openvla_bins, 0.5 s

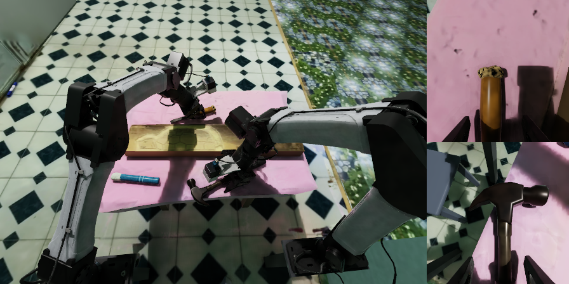R 27 120 583, -50 70 50, -50 -71 50, 57. L -50 -118 737, 49 30 82, 40 75 -52, 57. Camera 583, 4 -55 -83

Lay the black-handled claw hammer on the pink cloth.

127 133 135 128 128 128 152 128 134 136 128 128 128 152
